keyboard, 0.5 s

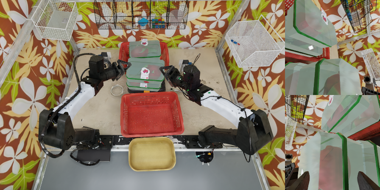R 111 658 512, -62 32 72, 47 88 1, 70. L -95 643 533, 72 33 60, 49 -87 -10, 70. Camera 887, -1 87 49, 100 1 0

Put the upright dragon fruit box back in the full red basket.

R> a6 f2 L> d7 f2 s1
